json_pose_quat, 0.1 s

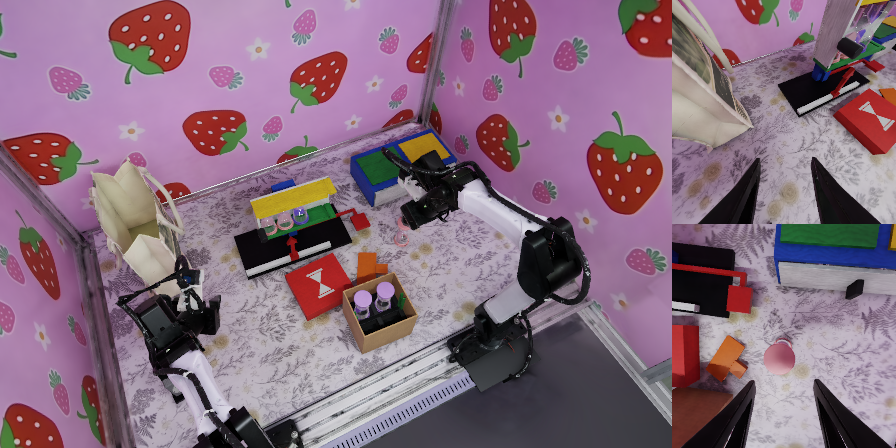R 326 -270 141, 37 7 -92, 9 -99 -4, 58. L 326 287 158, 70 -42 -57, -51 -86 0, 52. Camera -185 196 1096, 50 -24 -83, -43 -90 -1
{"right": {"position": [0.326, -0.270, 0.141], "rotation": [0.028, -0.980, -0.043, -0.192], "gripper": 0.058}, "left": {"position": [0.326, 0.287, 0.158], "rotation": [0.123, 0.856, -0.234, 0.445], "gripper": 0.052}}

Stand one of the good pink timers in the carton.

{"right": {"position": [0.328, -0.267, 0.138], "rotation": [0.008, -0.986, -0.037, -0.162]}}
